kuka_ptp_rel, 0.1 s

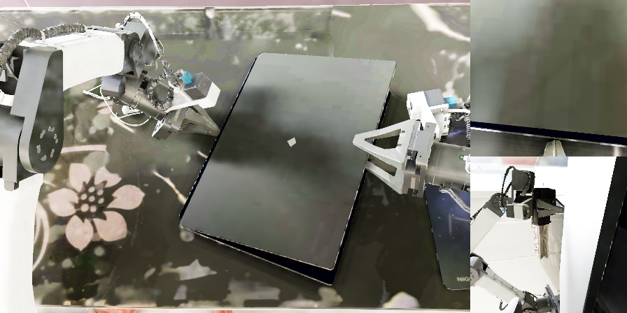R joints -12 87 32 -2 -72 32, 293 -177 111, 36 90 -26, -6 -25 -97, 47. L joints -12 139 97 -54 59 96, 385 49 13, -23 -83 -51, -96 26 1, 0. Camera -13 -15 691, 45 3 -89, 1 -100 -3

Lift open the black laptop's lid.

R: PTP_REL {A1 -0.08, A2 -0.24, A3 0.01, A4 -0.78, A5 1.29, A6 0.21}
L: PTP_REL {A1 0.22, A2 0.16, A3 0.27, A4 -0.22, A5 -0.19, A6 0.18}
